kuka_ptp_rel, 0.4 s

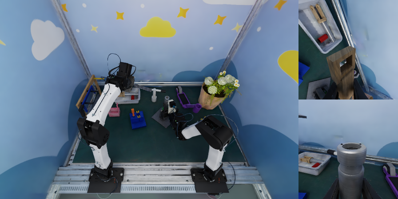R joints 37 107 37 75 20 -3, 410 -71 184, 95 28 9, 28 -96 2, 31. L joints -18 106 117 -56 -10 -85, 474 180 313, 73 -5 -68, 64 -31 70, 24. Camera -142 54 870, 65 0 -76, 0 -100 0

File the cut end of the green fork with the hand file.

R: GRIP(24.0)
L: PTP_REL {A1 -5.28, A2 -1.11, A3 -4.06, A4 3.48, A5 -0.11, A6 -7.06}
L: GRIP(0.0)
